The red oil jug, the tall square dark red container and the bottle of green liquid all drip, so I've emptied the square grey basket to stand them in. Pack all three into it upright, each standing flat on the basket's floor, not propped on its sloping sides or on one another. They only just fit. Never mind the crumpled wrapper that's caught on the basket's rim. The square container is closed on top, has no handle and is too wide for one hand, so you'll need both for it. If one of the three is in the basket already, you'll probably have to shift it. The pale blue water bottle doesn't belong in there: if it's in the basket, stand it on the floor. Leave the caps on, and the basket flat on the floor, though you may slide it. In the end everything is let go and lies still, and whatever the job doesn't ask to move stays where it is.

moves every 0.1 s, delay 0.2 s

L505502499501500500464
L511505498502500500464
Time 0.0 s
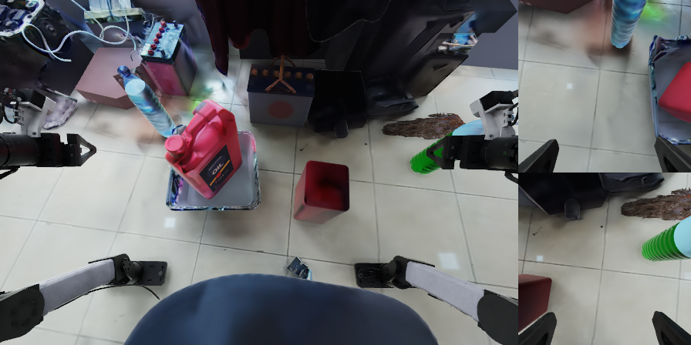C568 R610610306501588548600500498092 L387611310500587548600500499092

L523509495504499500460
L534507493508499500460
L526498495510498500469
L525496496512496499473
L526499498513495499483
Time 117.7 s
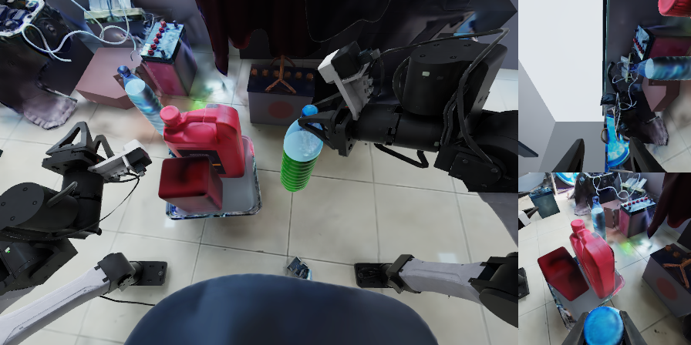C568 R518581310424545547555507583029 L414589310482502598502600498044

R458464514516505510490
R458464514516506511490
R458463514516506512490
R456462514516506513490
R455461514516506514490
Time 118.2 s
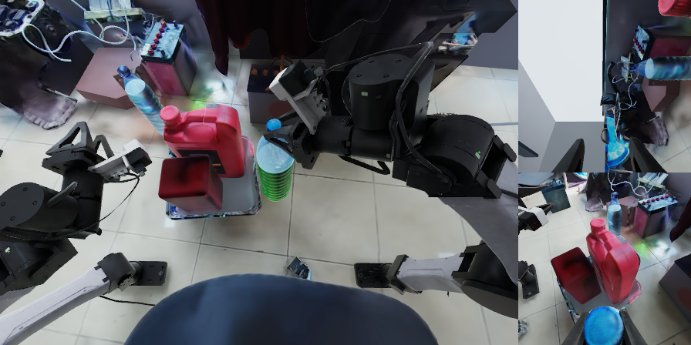C568 R502584304422548541549507587029 L414589310482502598502600498044

R457459515517506515490
R467456519517507515490
R472455520517508515490
R476454522517509516490
R477454520517509516490
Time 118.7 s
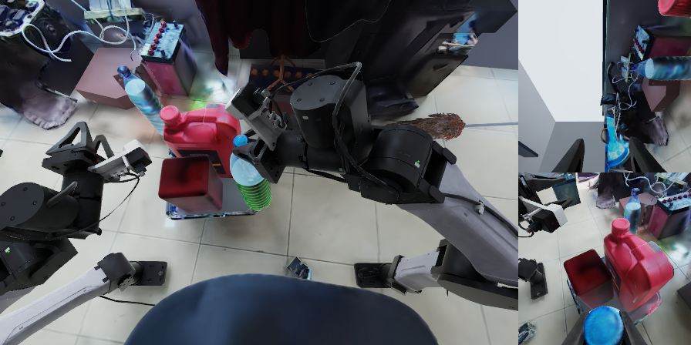C568 R488587299421549535544507590029 L414589310482502598502600498044

R477456520516508515490
R478456520515508516490
R481456521515508516490
R484457521515509515490
R484456521515509515490
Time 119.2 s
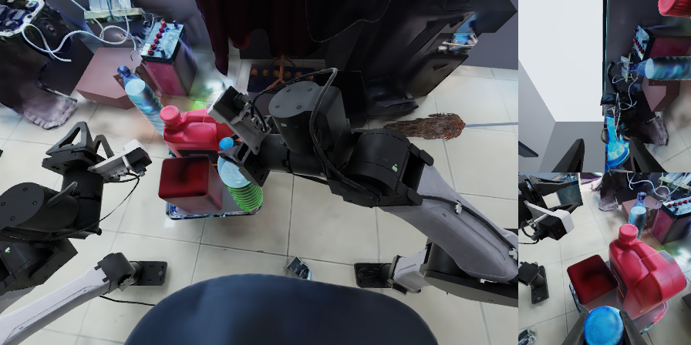C568 R482587298420548535543506590029 L414589310482502598502600498044

R482456521515509515490
R483457521515508515490
R486457521514508515490
R490458522514509515490
R491457522514509515490
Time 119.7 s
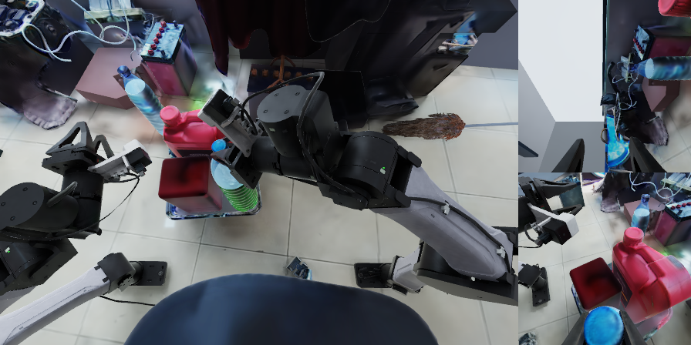C568 R479587297419548535542506590029 L414589310482502598502600498044

R492456522515509515490
R492457522515509515490
R492456522515509515490
R492457521514508515490
R491457519513507515490
R492460517512505514490
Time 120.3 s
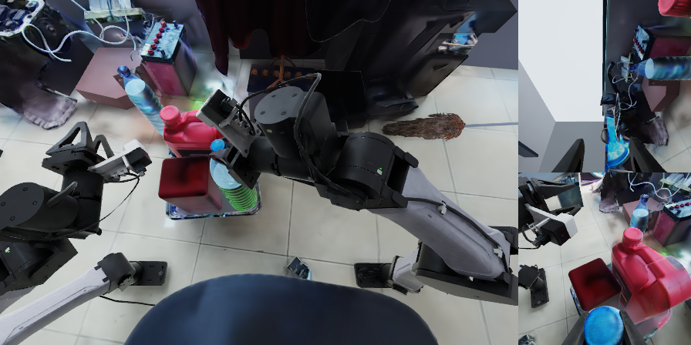C568 R478587297420547537544505590029 L414589310482502598502600498044

R492465513511504513490
R493471509509502511490
R493476506507501509490
R494480504506500508490
R494482503505499507490
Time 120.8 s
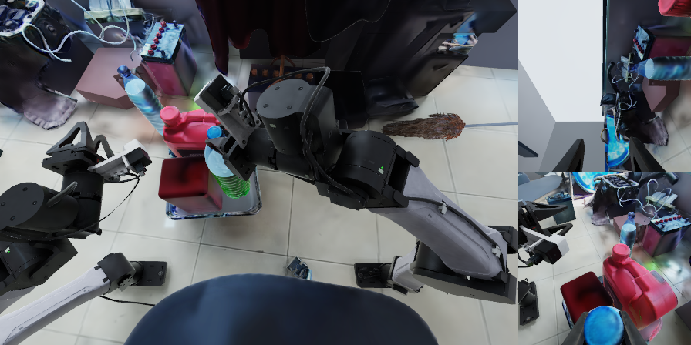C568 R477582301420540544549501587029 L414589310482502598502600498044

R494482503504499508490
R494482503504499508490
R494482503504500508490
R494484503503500508490
R494485503503499508490
R494491503502499508490
R494497504501499507490
R494507504501499507490
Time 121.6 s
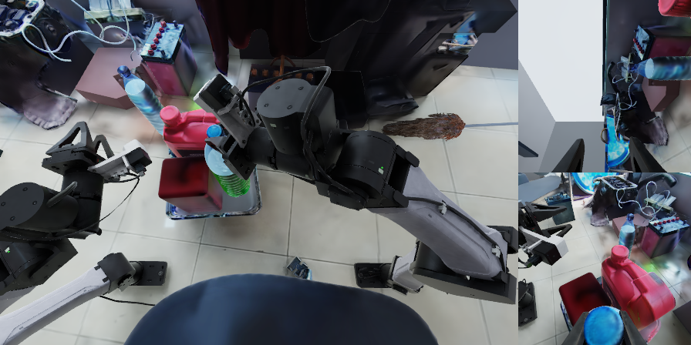C568 R477582301420540545549500587029 L414589310482502598503600498044

R497510503501499508490
R499510501502499509490
R504499499503499512490
R507484497505500515490
R508472497507500518490
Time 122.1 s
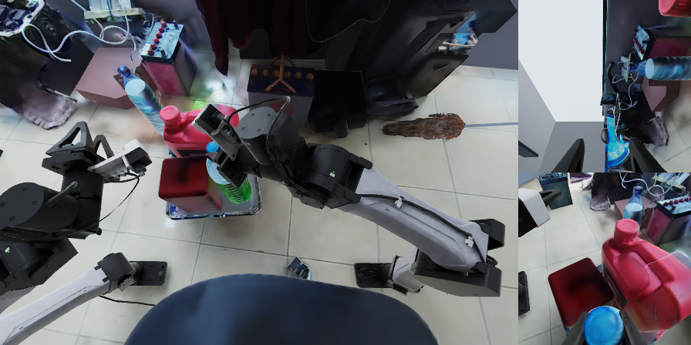C568 R473602303423548542548501588029 L414589310482502598503600499044

R509469499507501518490
R508472500507501517490
R506473500506500516490
R506477501506501514490
R506481501504500512490
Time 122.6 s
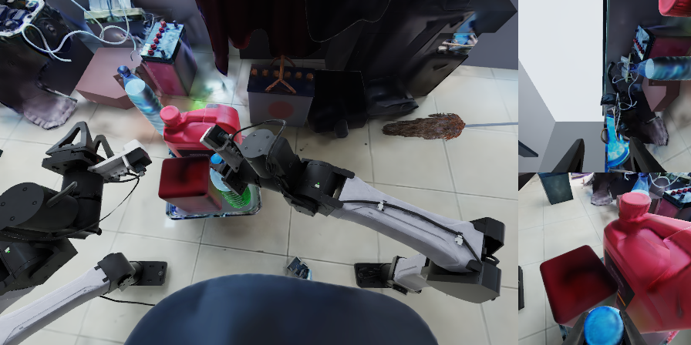C568 R472612303421545541547501588029 L414589310482502598503600499044

R507486501503500510490
R508492500502500507490
R509498500500501505490
R510505500499501502490
R511511499497501500490
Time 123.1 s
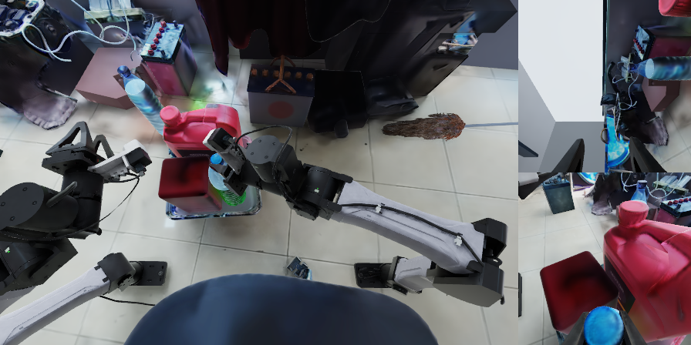C568 R472612303418539543547501588029 L414589310482502598503600499044

R511515499496501498490
R511518499495501497490
R512521499495501496490
R512524499494501495490
R513527498493501494490
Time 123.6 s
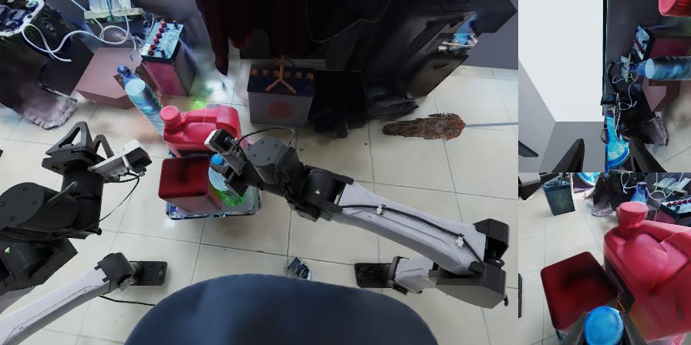C568 R472612303418538543547501588029 L414589310482502598503600499044

R513527499493501493490
R513529498493501493490
R514532498492501492490
R514532498492501492490
R514532498492501492490
R514532498492501492490
R514532498492501492490
R512531498492501492490
R509531498493501491490
R507530498494501491490
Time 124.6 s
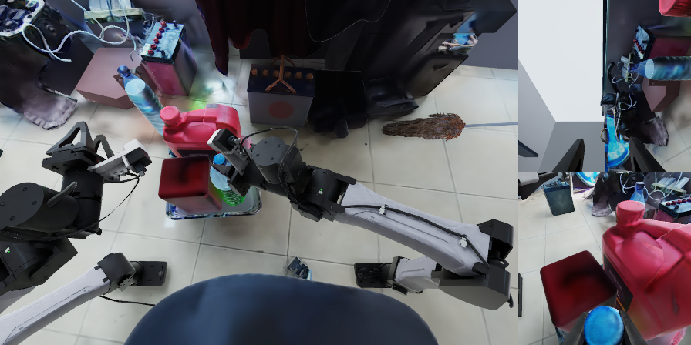C568 R473612303418537543547502588029 L414589310482502598503600499044

R507530498494501491490
R507529498494501491490
R506529498494501491490
R505529498494501491490
R505529498494501491490
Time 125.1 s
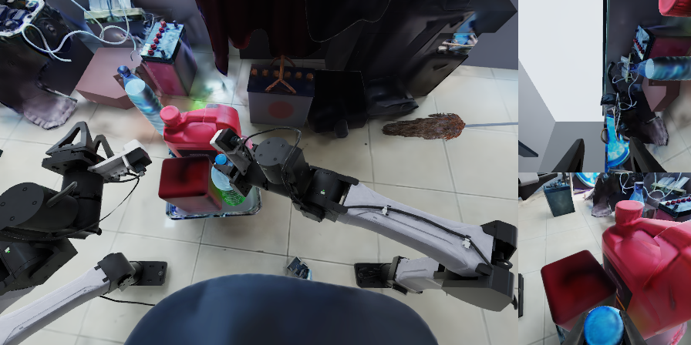C568 R474612303418537543548503588029 L414589310482502598503600499044

R505528498494501491490
R505528498494500491490
R505527498495500491490
R504526497495500492490
R504524498496500492490
R504522498496500493490
R503517498497500495514
R502512499497500496509
R501508499498500497530
R499500501500500499520
R499494501502500501518
R495480502506499506507
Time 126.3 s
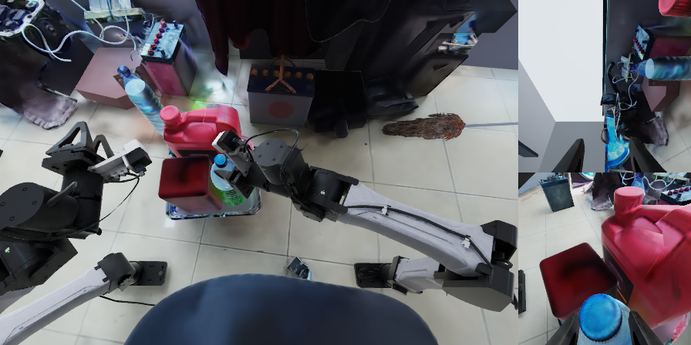C568 R475615302419541542548506587048 L414589310482502598503600499044

R500477499507499507500
R504472496507499508500
R514467492508499508500
R521461489508500508500
R529451492509501510500
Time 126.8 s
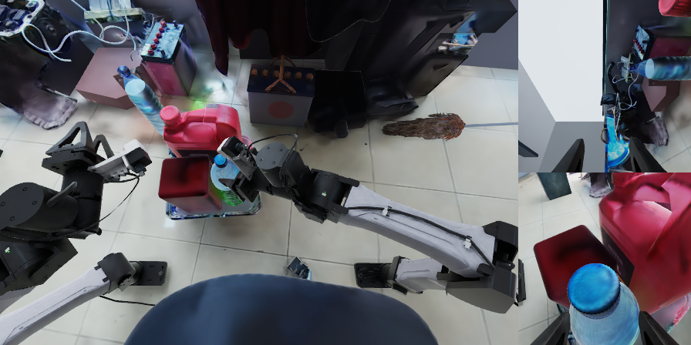C568 R479622300422548540549507587065 L414589310482502598503600499044

R534444496510503511500
R522447501510502512500
R522454507510504510500
R525462512509505509500
R527467514508506508500
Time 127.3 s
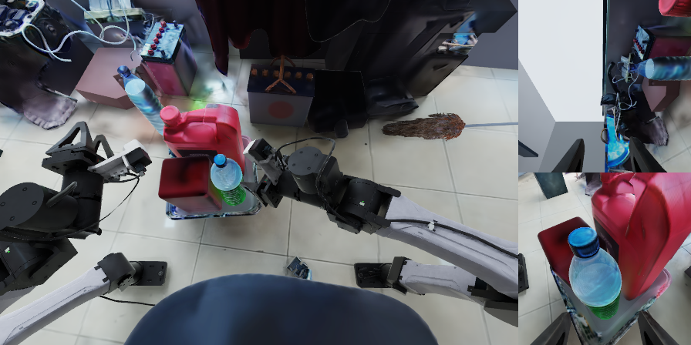C568 R493617297423548543552507585065 L414589310482502598503600499044

R530463517509507508500
R528460518510507509500
R527463518510507509500
R519465514510505508500
R514465512511504508500
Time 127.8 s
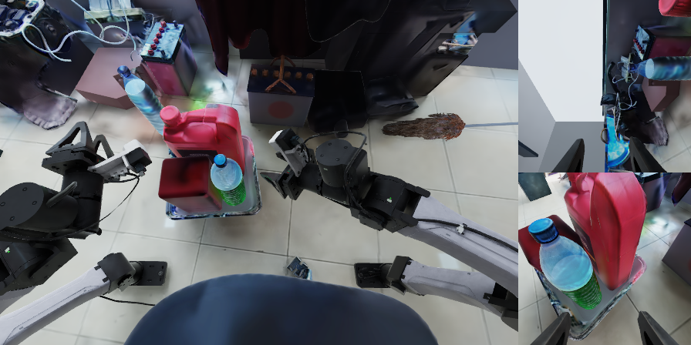C568 R506616303429549550561507579065 L414589310482502598503600499044

R511465511511503508500
R511465511511503508500
R509463510511503508500
R506463508511502508500
R503464507511501508500
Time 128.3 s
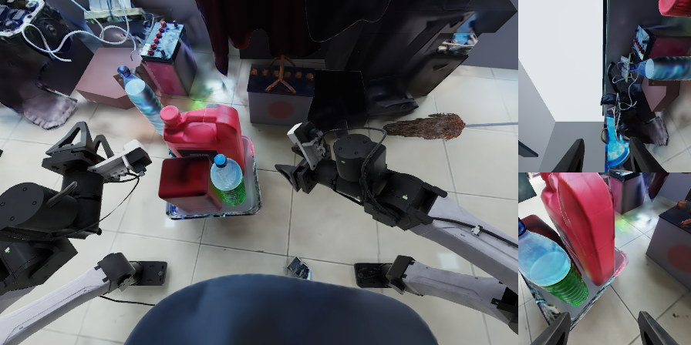C568 R515617307433549555567507574065 L414589310482502598503600499044

R503465507511501508500
R503465507511501508500
R503465507511501508500
R502464507512501508500
R499464506512500508500
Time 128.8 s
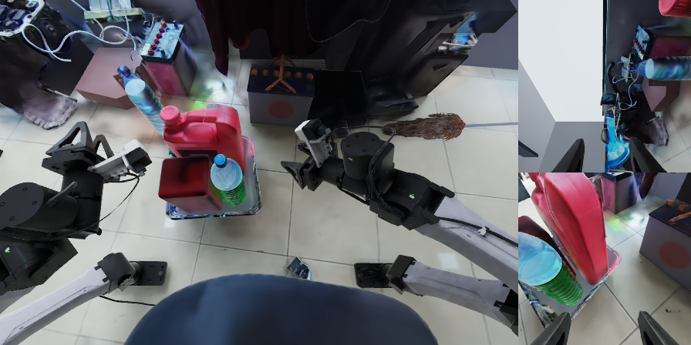C568 R519617309435549558569507572065 L414589310482502598503600499044

R497463505512499508500
R495462505512499508500
R495462504512499508500
R494462503512499508500
R494462504512499508500
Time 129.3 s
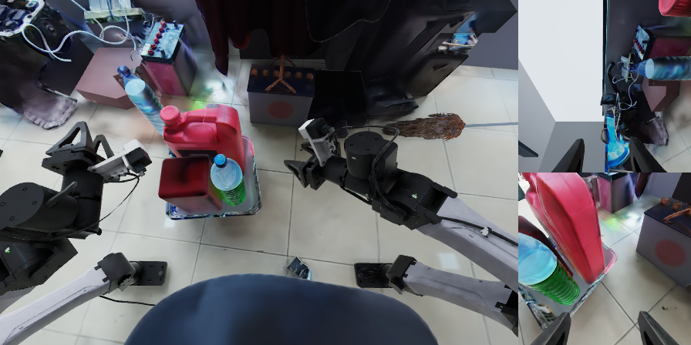C568 R520617310436549559570507571065 L414589310482502598503600499044

R494463504511499508500
R493467505511499507500
R493471505509499506500
R495476505508499505500
R497482504506500504500
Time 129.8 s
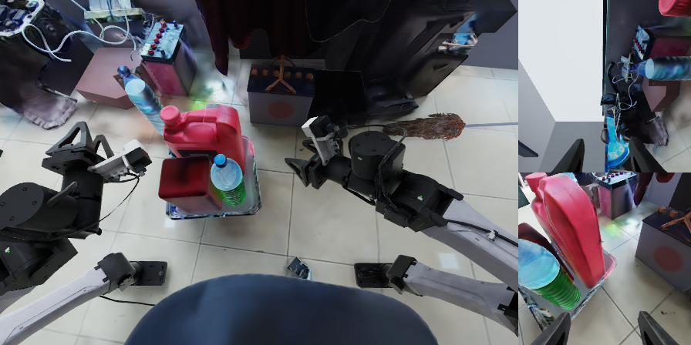C568 R520614310435546560570507571065 L414589310482502598503600499044

R498490502503500502500
R499497501
R500500500
R500502500
R500503500
